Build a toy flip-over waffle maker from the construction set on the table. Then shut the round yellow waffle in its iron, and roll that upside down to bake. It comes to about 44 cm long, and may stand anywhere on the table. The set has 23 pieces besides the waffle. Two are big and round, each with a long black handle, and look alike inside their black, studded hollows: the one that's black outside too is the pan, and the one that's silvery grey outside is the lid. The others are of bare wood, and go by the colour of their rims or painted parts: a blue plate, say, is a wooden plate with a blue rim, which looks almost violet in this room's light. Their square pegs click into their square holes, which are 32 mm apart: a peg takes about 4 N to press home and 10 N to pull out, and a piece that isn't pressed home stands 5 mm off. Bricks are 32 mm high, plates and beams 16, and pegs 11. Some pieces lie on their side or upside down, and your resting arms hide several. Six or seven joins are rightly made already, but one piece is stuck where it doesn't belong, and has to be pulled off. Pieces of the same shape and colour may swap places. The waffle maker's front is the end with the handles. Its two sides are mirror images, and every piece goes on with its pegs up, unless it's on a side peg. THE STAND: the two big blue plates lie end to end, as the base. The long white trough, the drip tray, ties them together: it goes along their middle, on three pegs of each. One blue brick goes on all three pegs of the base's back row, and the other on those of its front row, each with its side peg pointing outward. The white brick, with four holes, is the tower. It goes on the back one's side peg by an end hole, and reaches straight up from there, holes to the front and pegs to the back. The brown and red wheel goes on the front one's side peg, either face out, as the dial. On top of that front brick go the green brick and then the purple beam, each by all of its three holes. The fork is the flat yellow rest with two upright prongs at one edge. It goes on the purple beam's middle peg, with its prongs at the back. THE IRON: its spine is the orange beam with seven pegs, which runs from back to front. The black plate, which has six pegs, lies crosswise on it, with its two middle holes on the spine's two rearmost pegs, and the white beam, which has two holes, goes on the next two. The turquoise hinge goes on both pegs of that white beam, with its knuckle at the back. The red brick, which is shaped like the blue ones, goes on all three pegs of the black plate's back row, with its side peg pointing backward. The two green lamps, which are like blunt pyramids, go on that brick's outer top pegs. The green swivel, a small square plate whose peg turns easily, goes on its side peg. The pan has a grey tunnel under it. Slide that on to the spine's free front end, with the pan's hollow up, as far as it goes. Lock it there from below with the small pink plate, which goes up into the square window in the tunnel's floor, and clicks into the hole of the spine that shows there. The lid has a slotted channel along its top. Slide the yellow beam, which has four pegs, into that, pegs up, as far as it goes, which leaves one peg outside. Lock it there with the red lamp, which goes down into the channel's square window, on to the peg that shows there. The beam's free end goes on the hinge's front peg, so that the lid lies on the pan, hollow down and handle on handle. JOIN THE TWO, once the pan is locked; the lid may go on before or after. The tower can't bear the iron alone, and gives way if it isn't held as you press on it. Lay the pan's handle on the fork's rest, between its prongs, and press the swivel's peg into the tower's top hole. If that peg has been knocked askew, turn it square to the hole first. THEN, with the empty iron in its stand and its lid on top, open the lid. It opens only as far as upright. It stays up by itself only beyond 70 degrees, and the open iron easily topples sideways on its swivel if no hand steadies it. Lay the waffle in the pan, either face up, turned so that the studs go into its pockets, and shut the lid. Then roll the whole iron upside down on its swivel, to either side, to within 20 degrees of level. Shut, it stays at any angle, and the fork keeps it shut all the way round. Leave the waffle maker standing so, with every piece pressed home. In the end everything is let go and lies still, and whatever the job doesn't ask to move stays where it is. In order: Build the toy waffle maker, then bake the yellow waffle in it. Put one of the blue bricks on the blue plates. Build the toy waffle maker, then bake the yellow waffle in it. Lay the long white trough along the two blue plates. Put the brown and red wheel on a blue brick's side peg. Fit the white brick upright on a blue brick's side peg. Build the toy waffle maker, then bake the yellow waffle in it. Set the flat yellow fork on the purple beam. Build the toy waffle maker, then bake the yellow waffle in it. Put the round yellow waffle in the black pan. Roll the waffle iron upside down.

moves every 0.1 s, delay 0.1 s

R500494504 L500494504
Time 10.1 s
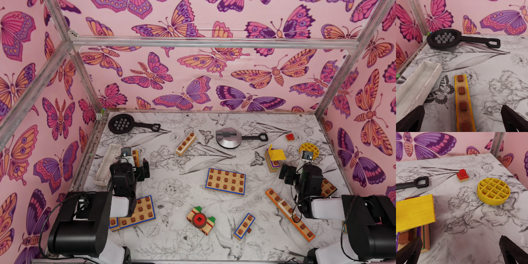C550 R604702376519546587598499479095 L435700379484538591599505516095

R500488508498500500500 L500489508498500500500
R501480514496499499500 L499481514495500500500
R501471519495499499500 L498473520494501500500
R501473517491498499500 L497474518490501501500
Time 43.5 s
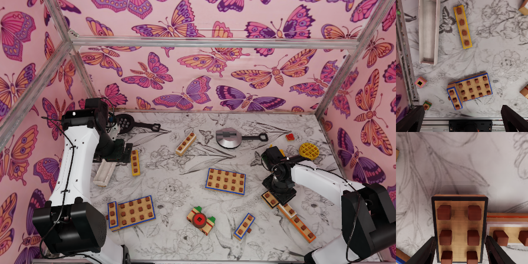C550 R579708346514599510556500417061 L432666355500598517600500500095

R481464490500498502500
R463474476497494504500
R449483465495492506500
R441490454493490508496
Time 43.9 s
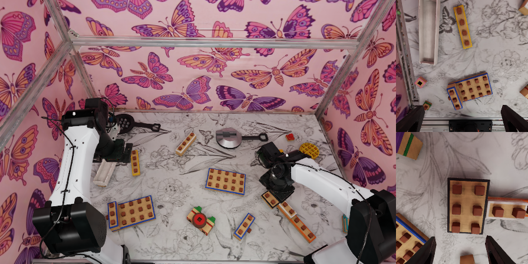C550 R572700344512599512561502421061 L432666355500598517600500500095

R440493449492491509500
R445492444491492510500
R449493439490493509500
R460496441490494507500
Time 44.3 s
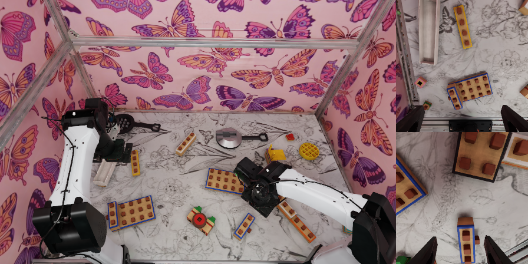C550 R553699329505600508573502432058 L432666355500598517600500500095

R470499445490496506500
R485507463492500504500
R494514478493502502500
R497511490495503502500
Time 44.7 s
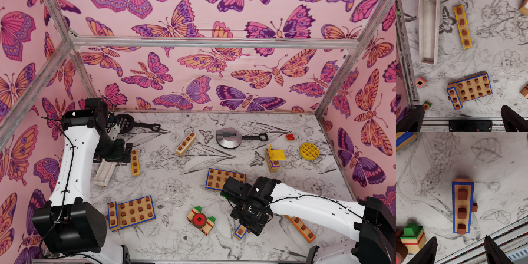C550 R544700315501600502579500438058 L432666355500598517600500500095

R495505495497503503500
R495501496497502502500
R496500495497502502500
R497500495497502501500
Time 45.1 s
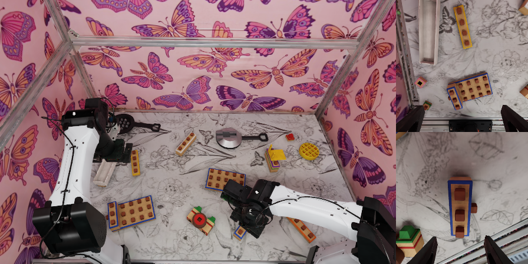C550 R544702315500600501578501437058 L432666355500598517600500500095

R498500495497501501500
R498500495496501501500
R498500494496501501500
R498500494496501501500
R498500494497501500500
R498500495497501500500
R498500495497501500500
R498500495497501500500
R498500495497501501500
R498500495497501500500
R498500495497501500500
R499500495497501500500
R499500495497501500500
R499500495497501500500
R499500495497501500500
R499500495497501500500
R499500495497501500500
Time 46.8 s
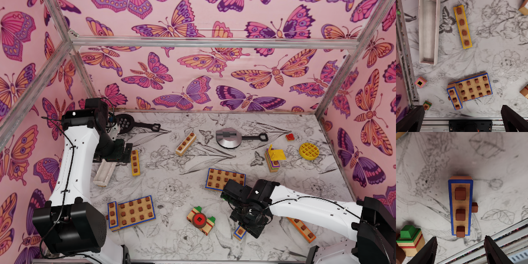C550 R544702315499600501577501436058 L432666355500598517600500500095

R499500496
R499500497
R500500497
R500499498
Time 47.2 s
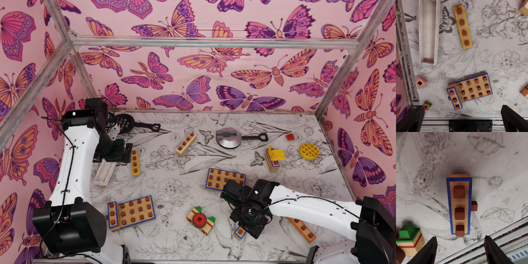C550 R544703314499600499577501436058 L432666355500598517600500500095

R500499498
R499507498498499500500
R497516499497499500500
R497523499
R497526500
R497521501
R495517503501499503500
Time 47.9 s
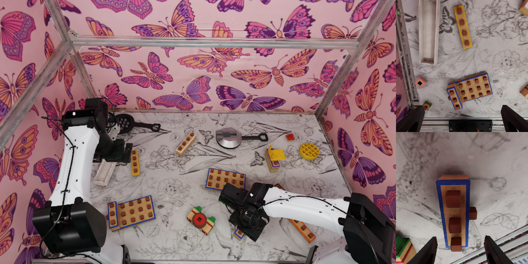C550 R544709313501600496576497436058 L432666355500598517600500500095

R495512503501498503500
R496510502
R497506502
R498504501
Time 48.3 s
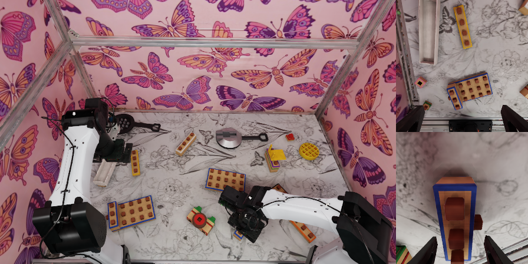C550 R543713313499600497577499436058 L432666355500598517600500500095

R498502501
R499502500
R500502500
R500502500
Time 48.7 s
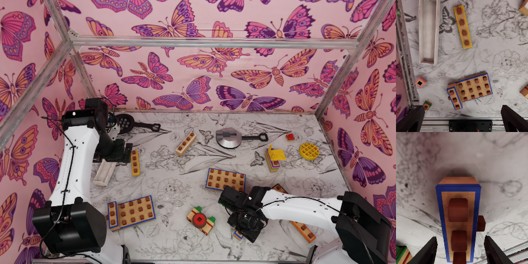C550 R543713314498600498577500436058 L432666355500598517600500500095

hold
hold
R500502500
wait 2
R500501500500500500460
R500501499500500500460
